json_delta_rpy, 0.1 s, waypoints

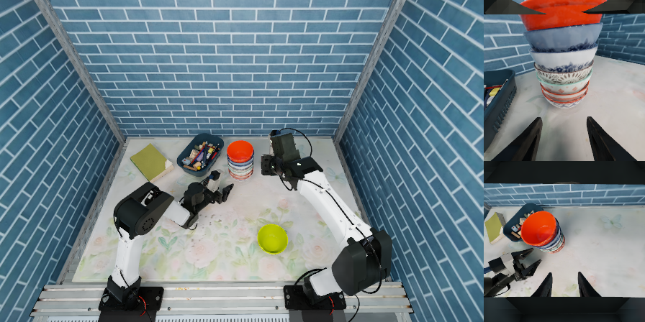R 389 -162 246, 68 20 -70, 16 -98 -13, 39. L 427 3 68, 75 -64 -18, -65 -76 0, 64. Camera -127 -58 883, 64 -1 -77, -1 -100 0

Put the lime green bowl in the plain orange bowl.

{"right": {"position": {"x": -37.7, "y": -7.3, "z": -22.1}, "rotation": {"roll": 0.0, "pitch": 0.5, "yaw": 9.1}, "grip": 0.43}, "left": {"position": {"x": -0.5, "y": 0.5, "z": 0.5}, "rotation": {"roll": 0.0, "pitch": -0.1, "yaw": 0.0}}}
